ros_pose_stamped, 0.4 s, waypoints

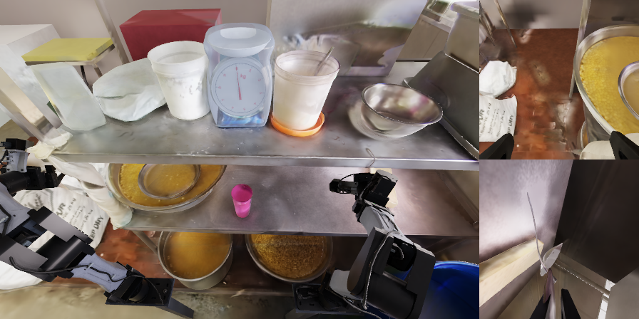R 368 -484 178, 85 -32 -41, 48 19 86, 11. L 273 584 324, 85 1 -53, 0 -100 -1, 92. Camera -117 -51 810, 67 4 -74, 4 -100 -3
right_pose: {position: {x: 0.3681, y: -0.4838, z: 0.1783}, orientation: {x: 0.596, y: 0.592, z: 0.226, w: 0.493}}
right_gripper: {position: 0.0105}
left_pose: {position: {x: 0.2730, y: 0.5841, z: 0.3242}, orientation: {x: -0.873, y: 0.000, z: -0.487, w: 0.004}}
left_gripper: {position: 0.0920}

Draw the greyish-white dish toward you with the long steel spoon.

right_pose: {position: {x: 0.4294, y: -0.6104, z: 0.1952}, orientation: {x: 0.593, y: 0.551, z: 0.279, w: 0.517}}
right_gripper: {position: 0.0000}
left_pose: {position: {x: 0.2730, y: 0.5840, z: 0.3243}, orientation: {x: -0.873, y: 0.000, z: -0.487, w: 0.004}}
